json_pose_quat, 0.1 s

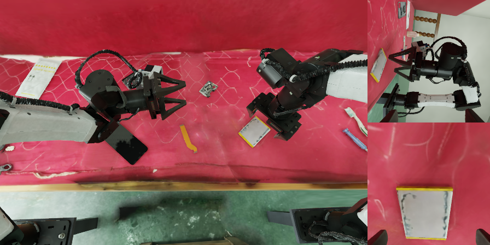R 274 -251 49, -1 0 -100, -76 -65 0, 88. L 323 -1 152, 13 -99 1, 15 3 99, 67. Camera 63 6 554, 41 -2 -91, -3 -100 1
{"right": {"position": [0.274, -0.251, 0.049], "rotation": [0.001, 0.909, -0.416, -0.005], "gripper": 0.088}, "left": {"position": [0.323, -0.001, 0.152], "rotation": [0.712, 0.695, 0.099, -0.006], "gripper": 0.067}}

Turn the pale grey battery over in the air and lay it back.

{"right": {"position": [0.277, -0.250, 0.008], "rotation": [0.012, 0.907, -0.420, -0.013], "gripper": 0.089}, "left": {"gripper": 0.068}}
